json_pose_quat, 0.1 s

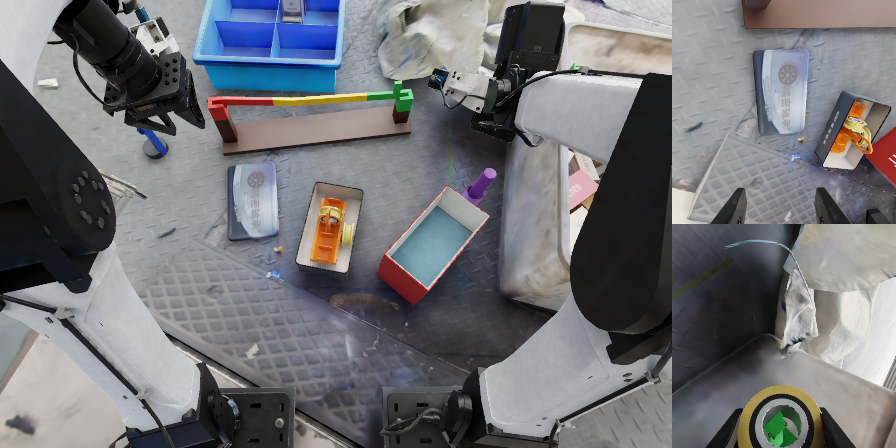R 472 -276 188, 60 -37 -71, 64 -31 70, 45. L 395 221 234, 3 -21 -98, 11 -97 21, 44. Camera 56 4 659, 39 0 -92, -1 -100 0
{"right": {"position": [0.472, -0.276, 0.188], "rotation": [0.339, 0.789, 0.482, 0.175], "gripper": 0.045}, "left": {"position": [0.395, 0.221, 0.234], "rotation": [0.104, 0.993, 0.054, 0.010], "gripper": 0.044}}

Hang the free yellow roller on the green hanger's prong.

{"right": {"position": [0.469, -0.285, 0.187], "rotation": [0.341, 0.794, 0.473, 0.171], "gripper": 0.031}}
